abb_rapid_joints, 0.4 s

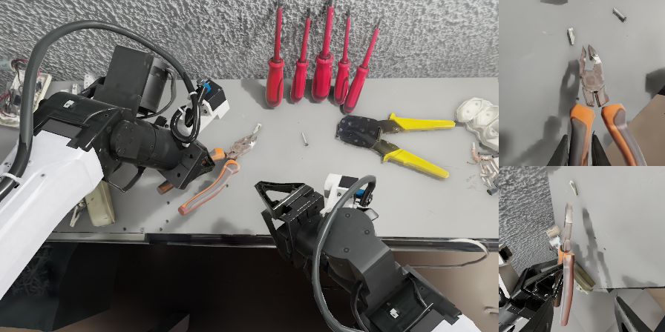R joints 43 105 52 20 -8 104, 339 43 98, 50 68 -53, -57 -20 -80, 57. L joints -14 117 89 -52 23 19, 401 148 81, 8 -41 -91, -58 -76 29, 20. Camera 271 37 629, 22 6 -97, 7 -100 -5
T_ROB_R: MoveAbsJ [43.0,105.3,52.0,20.4,-8.5,104.2], vmax, fine, tool0;
T_ROB_R: g_MoveTo 56.7;
T_ROB_L: MoveAbsJ [-13.6,116.9,89.3,-52.1,23.2,19.4], vmax, fine, tool0;
T_ROB_L: g_MoveTo 20.3;

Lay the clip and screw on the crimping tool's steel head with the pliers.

T_ROB_R: MoveAbsJ [43.7,108.7,55.1,22.8,-7.3,104.7], vmax, fine, tool0;
T_ROB_R: g_MoveTo 56.3;
T_ROB_L: g_MoveTo 0.1;
